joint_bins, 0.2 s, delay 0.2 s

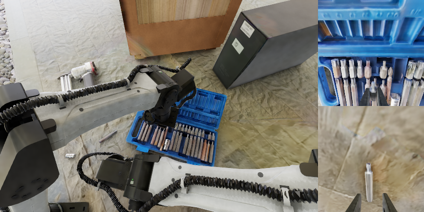R joints 77 109 73 -55 0 21, 75 19 37, -1 -1 -100, 83 -56 0, 28. L joints -51 122 98 -62 -3 -34, 273 -16 63, 9 -2 -100, -30 -95 -1, 10. Camera 56 0 566, 49 -2 -87, -2 -100 1

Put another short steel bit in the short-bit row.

128 129 128 128 127 127 79 129 129 128 129 128 128 0
